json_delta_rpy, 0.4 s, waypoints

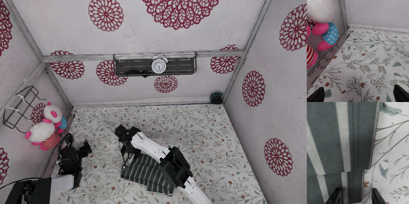R 344 89 21, 5 15 -99, 29 94 16, 41. L 386 379 104, 90 32 -31, 33 -94 -1, 92. Camera -61 -44 887, 69 -1 -72, -3 -100 -2

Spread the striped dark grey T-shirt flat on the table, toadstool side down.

{"right": {"position": {"x": -0.1, "y": 0.0, "z": -4.1}, "rotation": {"roll": 0.1, "pitch": 0.0, "yaw": 0.0}, "grip": 0.00}, "left": {"position": {"x": 0.0, "y": 0.0, "z": 0.1}}}
